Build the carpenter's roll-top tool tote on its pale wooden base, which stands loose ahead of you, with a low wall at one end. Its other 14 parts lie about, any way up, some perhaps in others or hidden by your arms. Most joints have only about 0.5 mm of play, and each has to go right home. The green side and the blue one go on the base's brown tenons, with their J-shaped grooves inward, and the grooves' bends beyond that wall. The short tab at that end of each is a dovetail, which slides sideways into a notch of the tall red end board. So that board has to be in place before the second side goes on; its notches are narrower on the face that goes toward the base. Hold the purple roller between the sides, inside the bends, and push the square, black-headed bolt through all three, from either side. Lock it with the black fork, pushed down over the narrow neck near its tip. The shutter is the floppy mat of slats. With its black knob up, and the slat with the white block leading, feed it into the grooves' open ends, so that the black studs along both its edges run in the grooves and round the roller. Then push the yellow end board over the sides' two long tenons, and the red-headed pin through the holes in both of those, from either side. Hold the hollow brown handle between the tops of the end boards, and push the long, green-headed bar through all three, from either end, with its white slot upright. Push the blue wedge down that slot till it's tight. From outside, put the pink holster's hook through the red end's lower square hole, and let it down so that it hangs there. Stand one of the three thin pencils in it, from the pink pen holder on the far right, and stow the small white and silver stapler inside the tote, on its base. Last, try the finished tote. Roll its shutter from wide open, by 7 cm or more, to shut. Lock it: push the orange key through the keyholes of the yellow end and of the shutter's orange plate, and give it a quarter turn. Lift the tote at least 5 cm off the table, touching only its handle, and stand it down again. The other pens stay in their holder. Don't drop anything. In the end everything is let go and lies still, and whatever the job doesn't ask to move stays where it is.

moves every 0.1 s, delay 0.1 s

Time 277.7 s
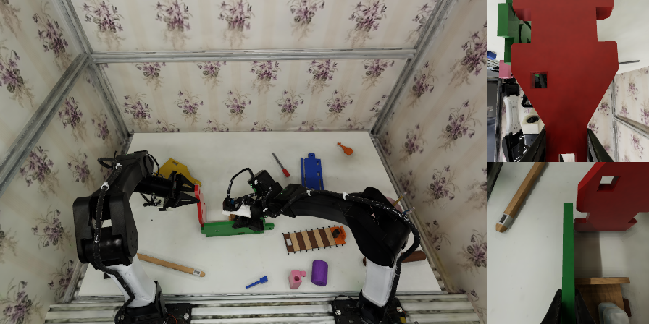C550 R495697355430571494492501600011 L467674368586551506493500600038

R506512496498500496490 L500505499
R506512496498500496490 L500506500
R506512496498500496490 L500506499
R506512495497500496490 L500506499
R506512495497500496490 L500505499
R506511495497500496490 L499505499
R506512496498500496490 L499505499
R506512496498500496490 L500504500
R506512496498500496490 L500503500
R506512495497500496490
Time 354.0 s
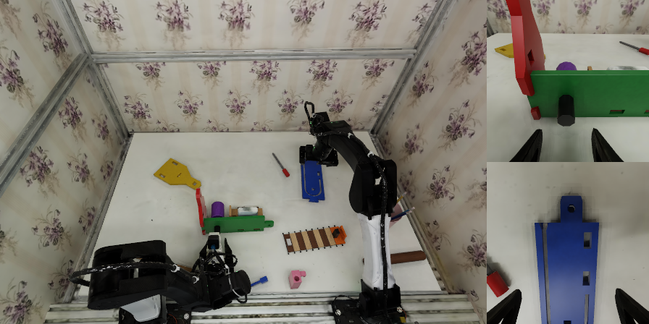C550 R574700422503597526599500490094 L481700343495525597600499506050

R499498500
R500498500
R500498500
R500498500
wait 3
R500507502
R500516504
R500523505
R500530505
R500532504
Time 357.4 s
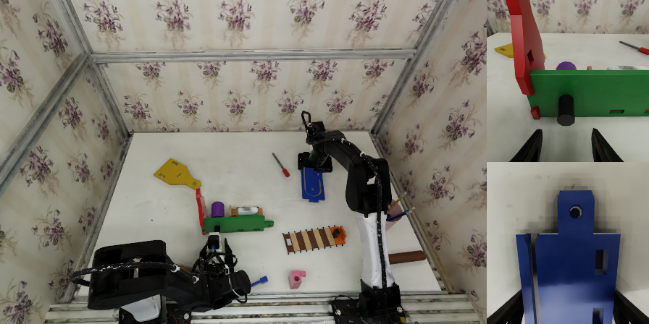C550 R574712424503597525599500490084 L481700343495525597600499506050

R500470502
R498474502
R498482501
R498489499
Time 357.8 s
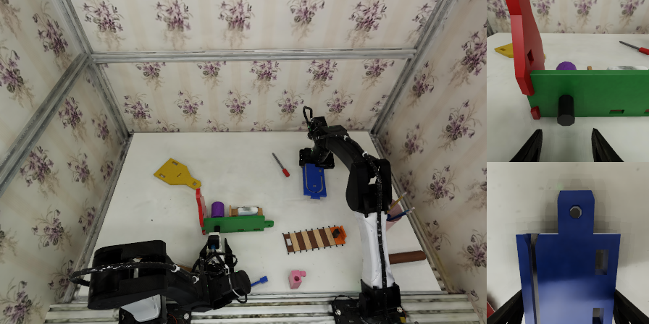C550 R574707425503597525599500489084 L481700343495525597600499506050

R498490499
R498489501
R498489502
R498489503
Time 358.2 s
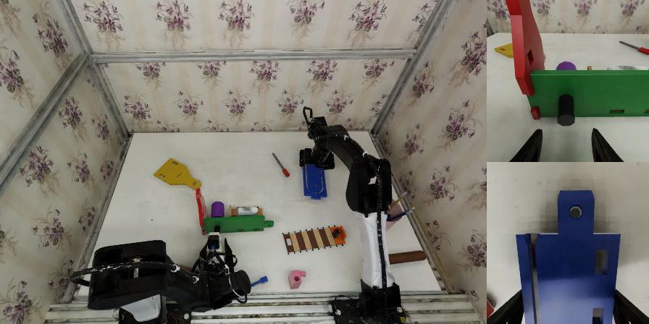C550 R574707424503597523599499489084 L481700343495525597600499506050

R498489503
R498490503
R498493502
R499493501
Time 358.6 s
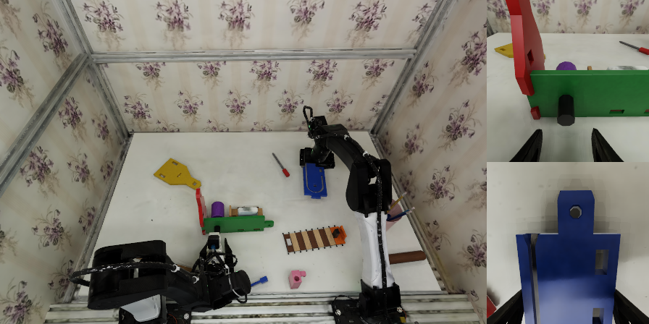C550 R574707424503597524599500489084 L481700343495525597600499506050

R499493501
R499494501
R500494501
R500494501
R500494501
R500495501
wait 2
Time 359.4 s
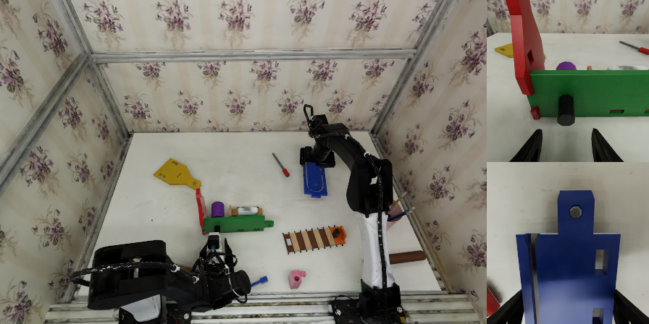C550 R574705425503597525599500489084 L481700343495525597600499506050

hold
hold
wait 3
R499491500500501501490 L501493504498501500477
R498482500 L503486508496502499477
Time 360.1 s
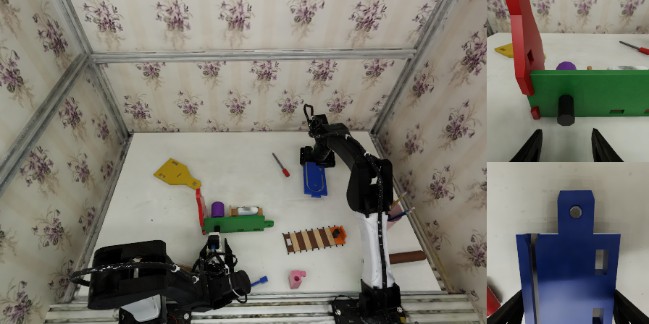C550 R574704425503597525599500489084 L482700343495525597600499505044

R490470498500504506490 L505476510495504497488
R482466494500506510490 L507471510494505497500
R471473488499509515490 L510471509493506498500
R461479484499511519490 L511472508492507499500
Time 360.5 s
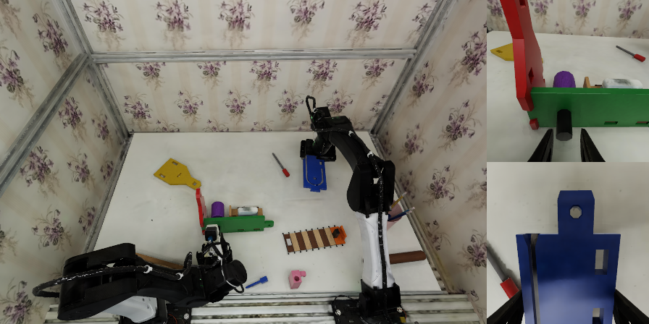C550 R572695426499596528599505487084 L482693346498529596600494504027

R452487484499512521490 L510472508492507500500
R447495484499513521490 L509472507491508500500
R459503490499511517490 L507479505493507500500
R460506493499511516490 L508477506492507499500
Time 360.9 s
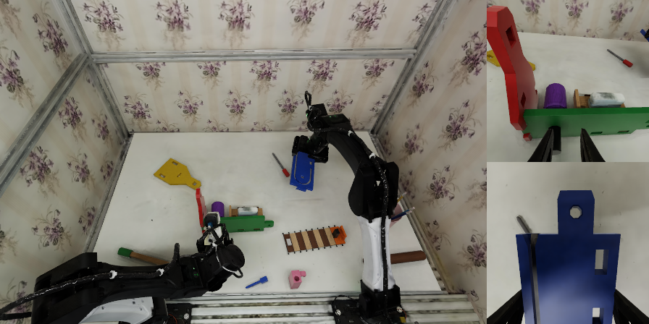C550 R558689420484594530595524477084 L485683349505535593599489499027

R459505495500511517490 L508474507491508498500
R461503496501511516490 L509470507492507496500
R457500495502510516490 L510463509491509494500
R453497496503510516490 L511462509489511494500
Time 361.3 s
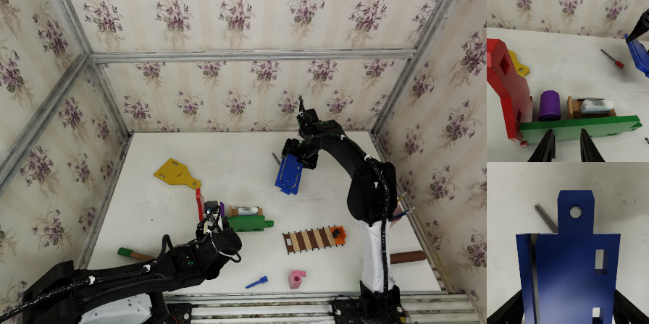C550 R547690417475592531589535469084 L486675352511542590599486495027

R460497498502509514490 L509467508490510495500
R464497498502508513490 L512464508489513493500
R469497499502508511490 L512465509487514492500
R477498499501507509490 L510469508489512493500
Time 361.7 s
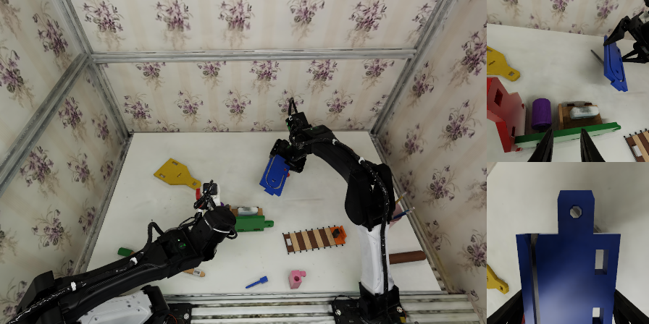C550 R537689416468588534583543465084 L487666356518550585598480491027

R484498501501505507490 L515468510488514492500
R491500502501503505490 L516471510486516491500
R496502502500502503490 L516469517484517489500
R497503501500502503490 L518466518484519487500
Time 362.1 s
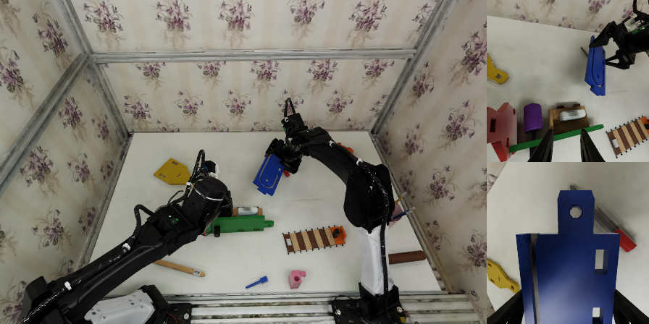C550 R533688416466587536580547463084 L489657362529559576595471487027

R497503501 L520471517483521486500
R497503500 L521476517482522486500
R498502500 L522483517482522485500
R498501501 L522487518482522484500
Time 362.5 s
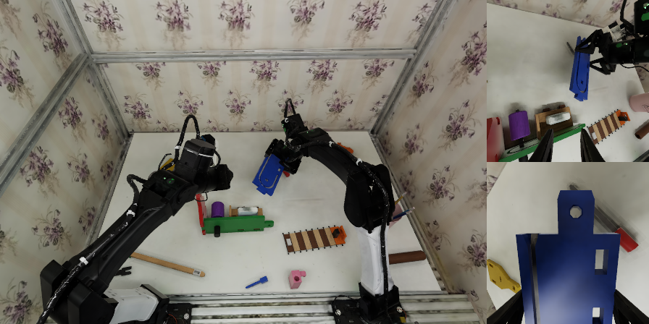C550 R533689415465586536579548462084 L492649374546567558588455482027

R498499501 L522493519483522484500
L521495521483521483500
L521500522484521483500
L521504524484520483500
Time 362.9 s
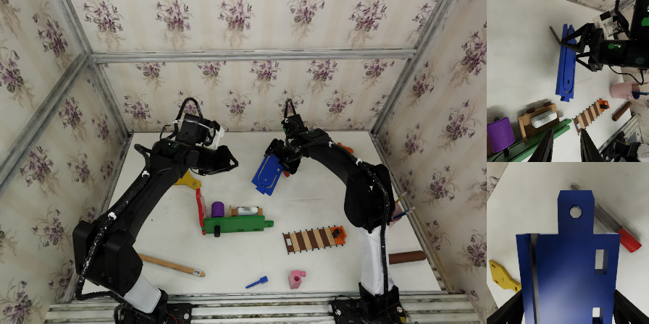C550 R532689416464586537578550462084 L496652384563570535578440480027

L517500513490516486500
L516504512490514487500
L515505512490514486500
L514503518492512487500
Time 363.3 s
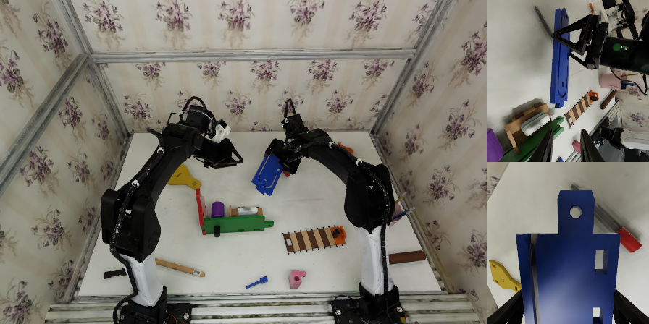C550 R532689416464586537578549462084 L501658391573567517569430480027

L513513519491512487500
L514519516490512488500
L514515515491511488500
L515516514492510488500
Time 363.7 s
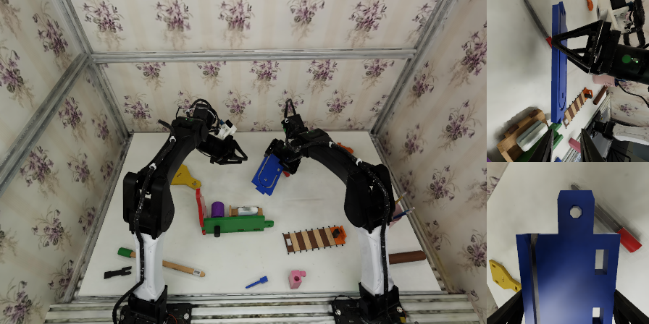C550 R532689416464586537578549462084 L505667400578562503561423482027

L513514510492509489500
L512511508493508489500
L511508506494507490500
L507501501496505491500
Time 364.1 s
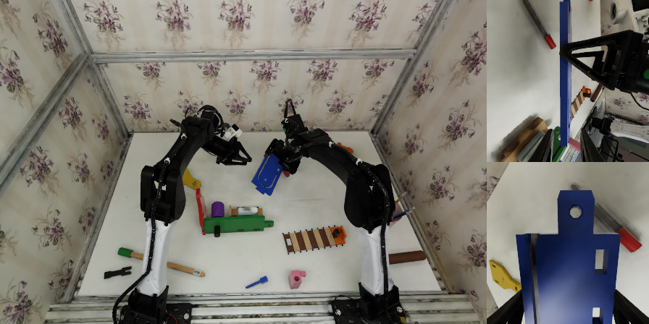C550 R532689416464586537578549462084 L508674404581558495556419484027

L508498498497504492500
L510496497498503493500
L511498498498503493500
L512501499498503494500
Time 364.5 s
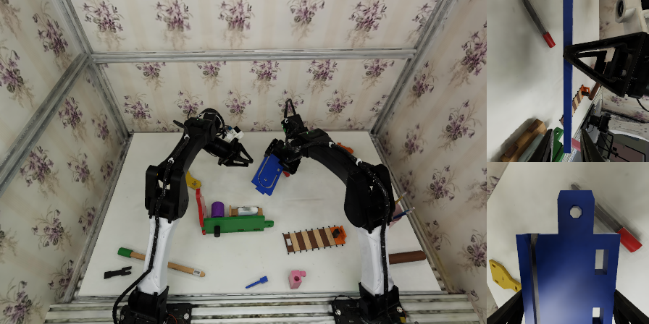C550 R532689416464586537578549462084 L509676404583555491554417485027

L512502500498503494500
L514501500499503494500
L515498500499503494500
L514496500499503493500
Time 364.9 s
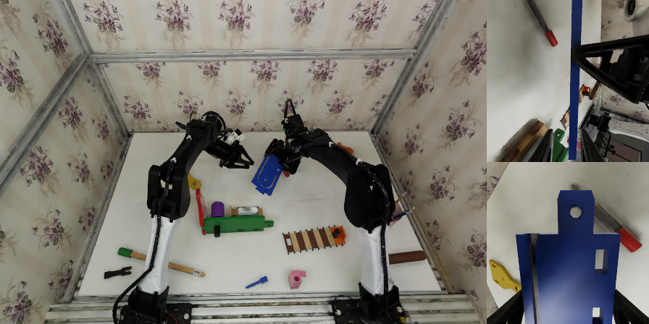C550 R532689416464586537578549462084 L510680404583555489553417487027

L511494501499502494500
L508494500499501494500
L507493499499501494500
L507492499499501494500
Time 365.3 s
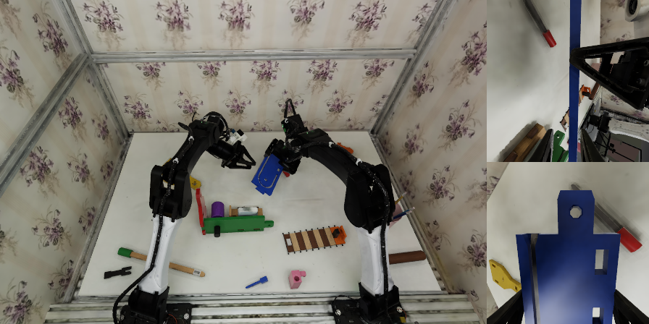C550 R532689416464586537578549462084 L511680405583554489553416486027

L507492498499501495500
L506493498499501496500
L505495499500501497500
L503497500
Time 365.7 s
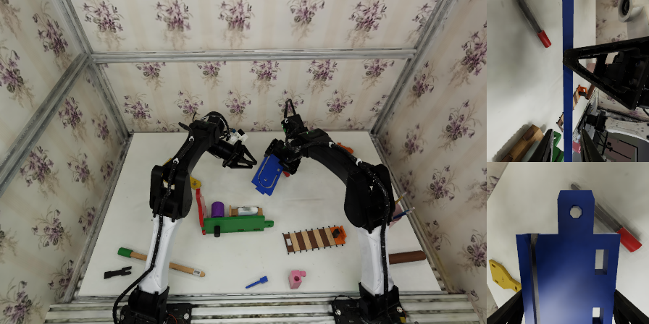C550 R532689416464586537578549462084 L513679404585551488549414487027

L501498501
hold
hold
hold
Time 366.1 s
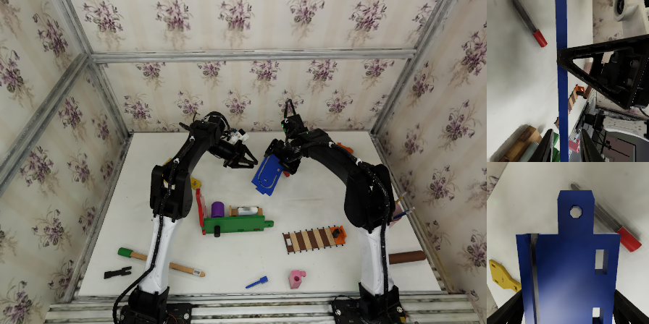C550 R532689416464586537578549461084 L513678404586550487548413486027

L505505501
L511510501
L510511500
L512513498
L510513498
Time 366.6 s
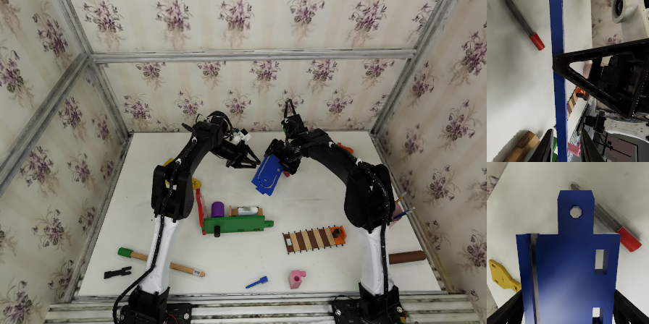C550 R532689416464586537578549461084 L516679404586549488547413485027

L507511499
L507511499
L506509500
L506509499
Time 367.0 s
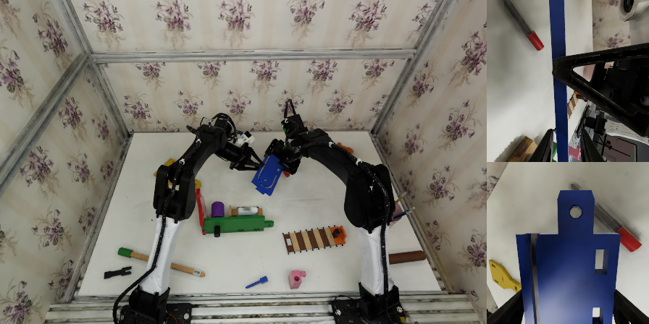C550 R532689416464586537578549461084 L519682404586549487547413485027

L505508499
L505509499
L506508499
L504509499
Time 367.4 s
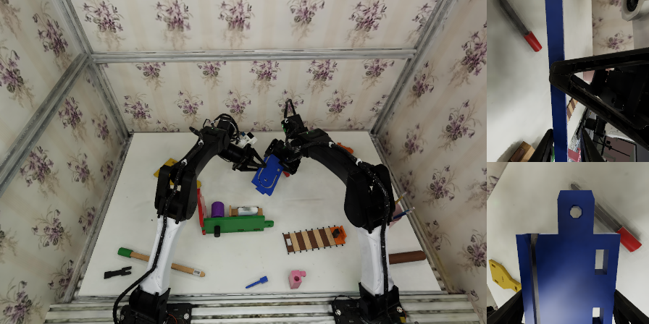C550 R532689416464586537578549461084 L522683404587548487546413485027

L502508499
L500507500
L498506500
L498506500
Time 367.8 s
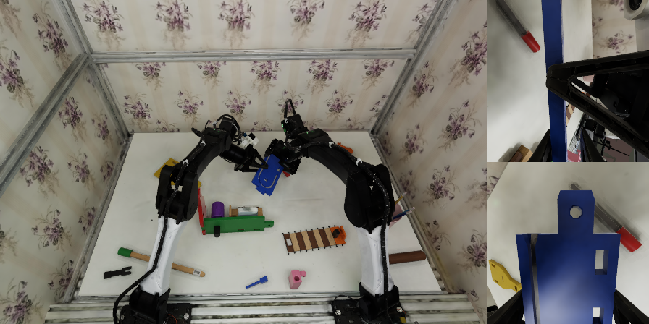C550 R532689416464586537578549461084 L523683403587548487546413485027

L498506500
L498505500
L498503500
hold
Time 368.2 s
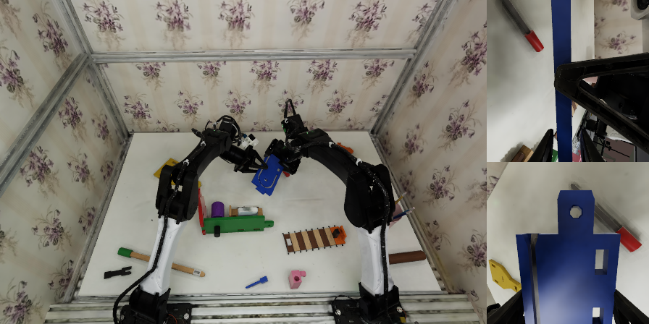C550 R532689416464586537578549461084 L522685403586549487548413486027

L499498500501501501473
L500496500501501500473
L499497501501500501490
L498499502501500501490
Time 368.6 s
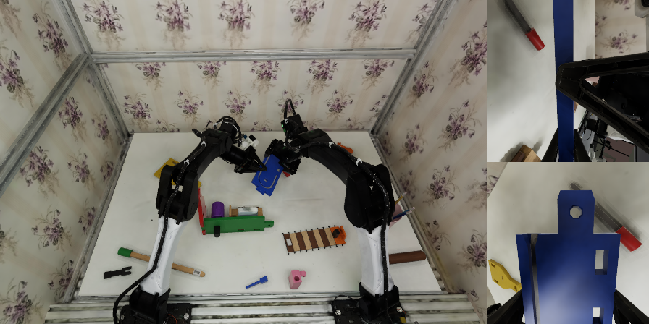C550 R532689415464586537578549461084 L523685403586550487548413486011

L498499502501500501490
L499499502
hold
R502502501
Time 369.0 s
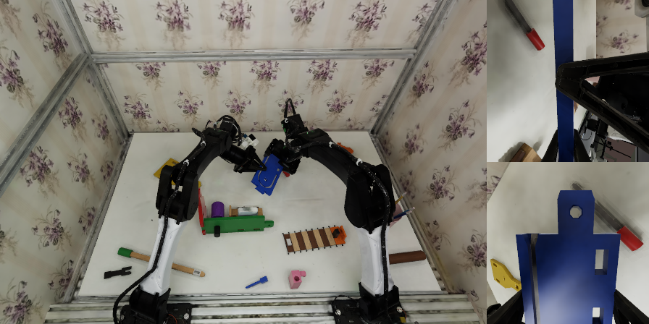C550 R532688416463585537578550462084 L522684403585551487549414486011

R502503500 L500502501
R502503500 L500502501
R501503500 L501502500
R501503500 L501502500
R500502500 L501502500
R501503500 L500502501
R500502499 L500502500
R500502499 L501502500
R500502499 L501502500
R501502500
R500502500
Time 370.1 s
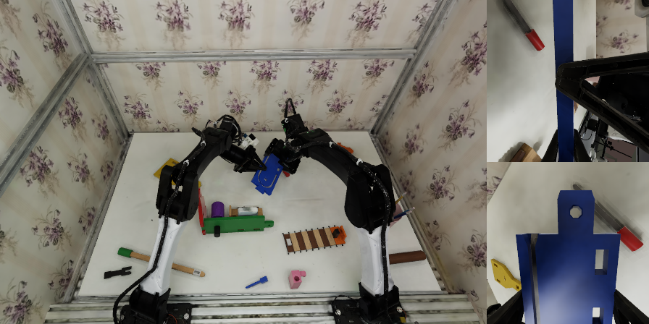C550 R532688416464585537578550462084 L523684403585551487549414485011

R500502500
R500502500
hold
R500502500499499499514
R500502499499499499511
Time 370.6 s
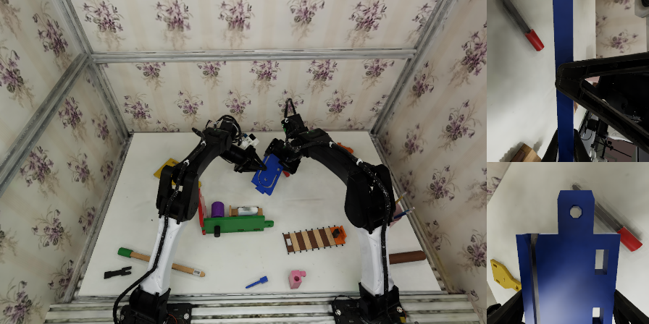C550 R532688416464585537578550462084 L523684403585550487549414485011

R499502500499499500509
R499505501 L500498498
R499505501 L500495498
R498504501 L500494498
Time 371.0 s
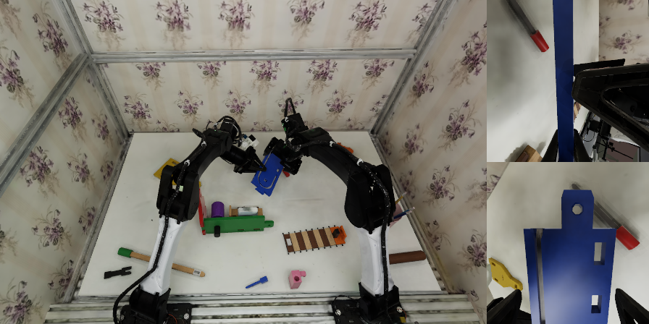C550 R532688415464586536579549462094 L522686404585552487550415485011

R501499500 L500494498
R503494498 L501494498
R505490497 L501494498
R506487495 L500495498
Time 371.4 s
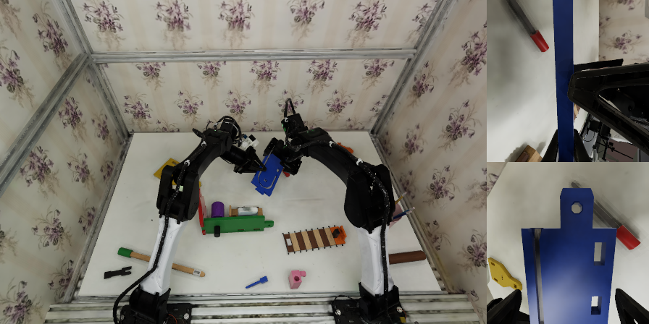C550 R532688415464586536579549462094 L522686404585552487550415485011

R508483493 L500495498
R509479493 L501495498
R509474492 L501495498
R509470492503501501500 L500495498
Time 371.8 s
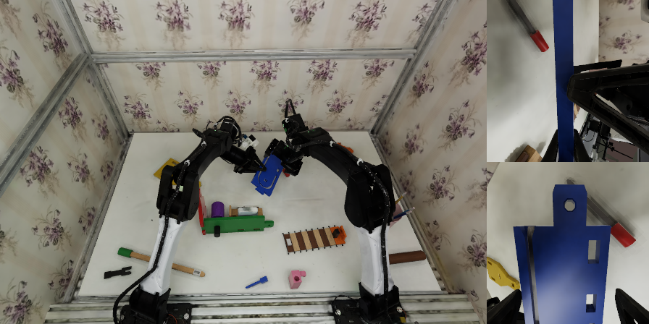C550 R533688414464587533579547461094 L522686403585551487549414486011

R510467491503501501500 L500496499
R510467492503501501500 L500496500
R509473494503501501500 L500496500
R507477495503501501500 L500496500
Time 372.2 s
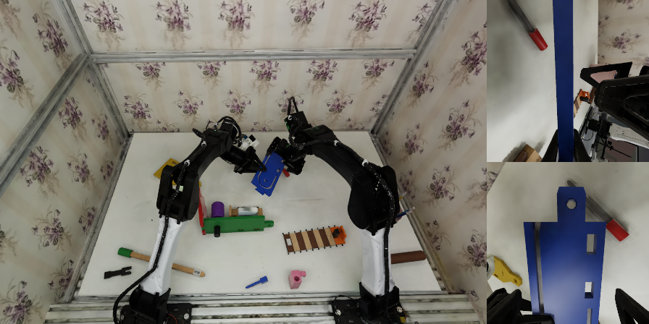C550 R535684412464587534579547461094 L522686403585551486549414486011

R505479497503501501500 L500496500
R504480497503501501500 L500496501
R504480498504501501500 L501496500
R504479498504501501500 L501497500
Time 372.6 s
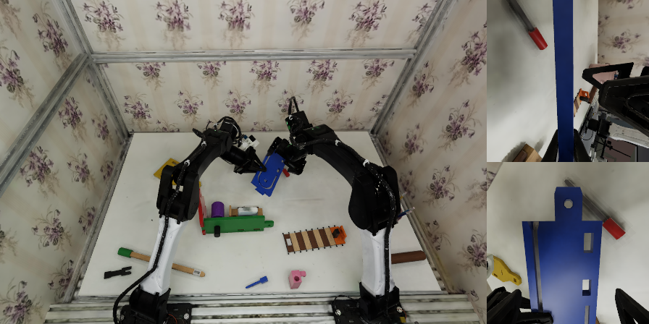C550 R535684412465587533579547461094 L522686403585551486549414486011

R503481499504501501500 L500497501
R503489499 L500497501
R503500499 L500497501
R502507500 L501497501
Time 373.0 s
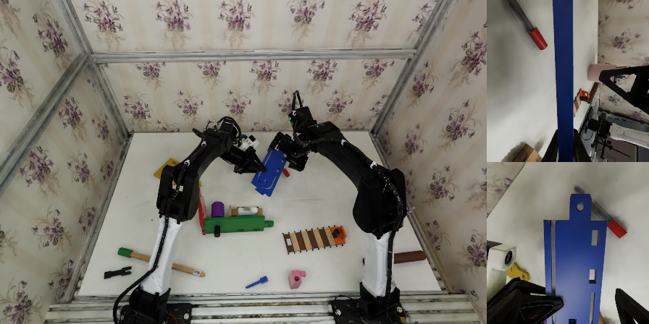C550 R535677411463585538578550463094 L522686403585551486549414486011

R502508499 L500497501
R501507499 L500497501
R500506499 L500497501
R500504501 L500497501
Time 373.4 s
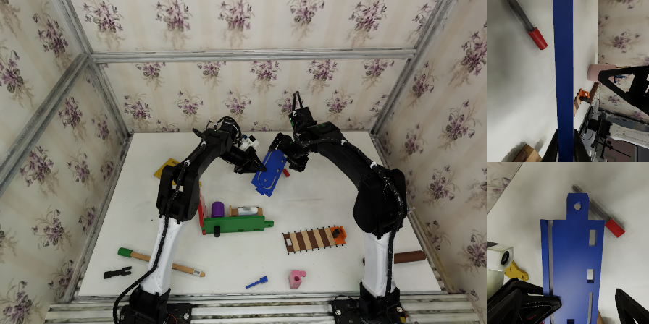C550 R536678411463585537578550462094 L522686403585551486549414486011

R500503501 L500497501
R500503501 L500497501
R500503501 L501497500
R500503501 L501498500
R500503501
R500503501
R499503501
R499503501
R499503501
R499502501
R499502501
R500500500
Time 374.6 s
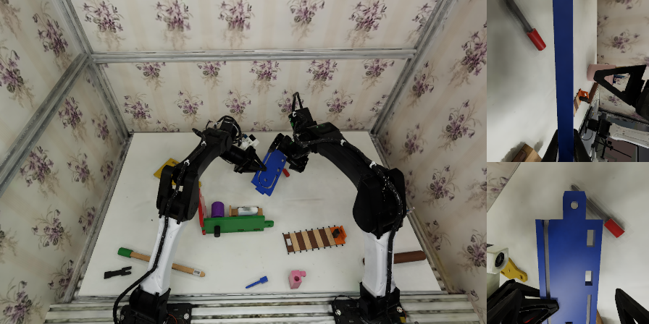C550 R536679411464586536578549462094 L523685403585551487549414486011

hold
hold
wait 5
R499498491502499499460 L490497499502501501490
R499497482504499497460 L481494498505501502490
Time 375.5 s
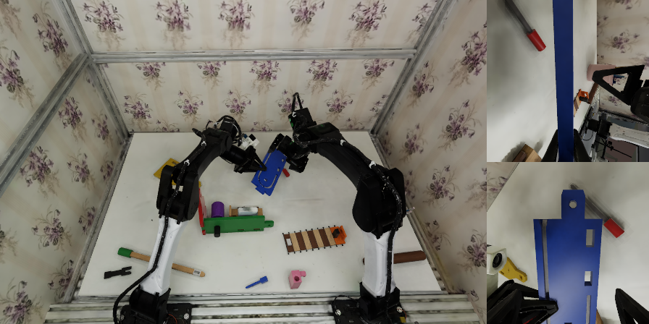C550 R536680411464586536578549462076 L523685403585551487549414485011

R503491469508498495464 L470487494510504505490
R505476464513498495485 L459483492513505508490
R502467472515498496492 L462489493512505509490
R503464475518498496500 L464496492511506510490
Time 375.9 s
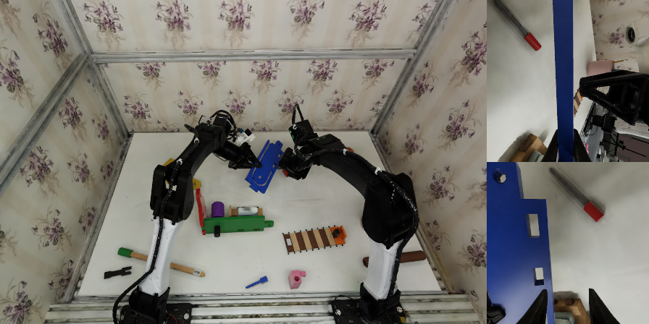C550 R539683400469588536581544462040 L516677402584553490549417474011

R505471474518498494500 L467501490510507511490
R507480468516497492500 L469503489510508512490
R504479466517497491500 L468499490511508512490
R501477467520497490500 L468495491512508512490
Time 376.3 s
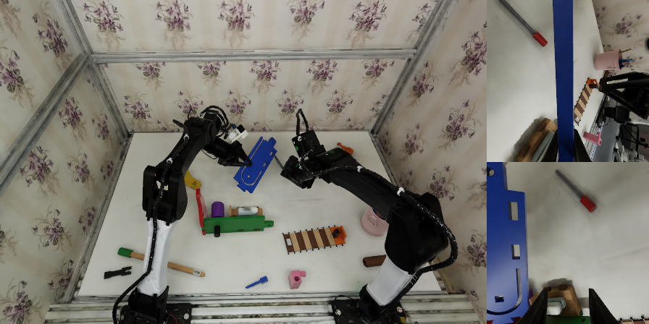C550 R541677389473584547585544470040 L508674400580559491552424461011

R500479468519498491500 L470494492511508511490
R496481468520498490500 L471496491510508511490
R494483469520499490500 L471499491510509512490
R494486472518500491500 L473502490508508512490
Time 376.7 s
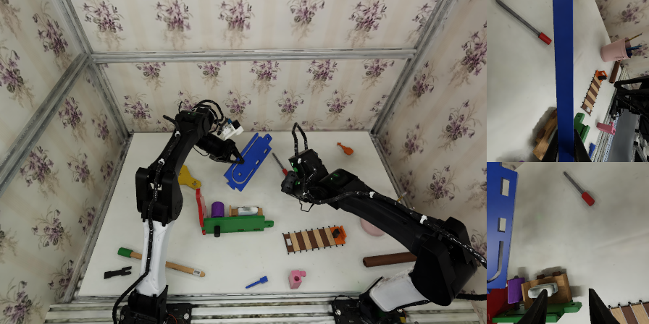C550 R538674374478578559591538483040 L500669399575566494553435446011

R490488473518501491500 L473503491509509512490
R488490474519503492500 L473503490509510513490
R486492475518503492500 L475503491509510512490
R484495477517503493500 L476504491509510513490
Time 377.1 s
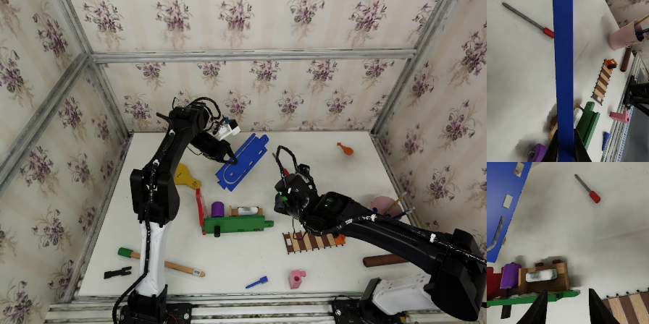C550 R533674364482571568595531492040 L496667397570571496552444436011

R482495480518505494500 L477505490508511513490
R480498480518504494500 L477506490508511513490
R477505481516504493500 L478509490508511513490
R476508483516505492500 L479511489508512513490
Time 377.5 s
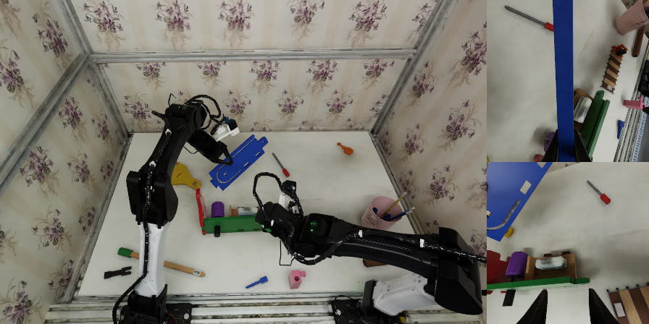C550 R523675354485561578597524500040 L491666396563577498548458423011

R475506485516505493500 L481513488507512514490
R470503486516504495500 L483517489506512514490
R467497489516504498500 L484521490505512514490
R466496490516503499500 L485522490505512514490
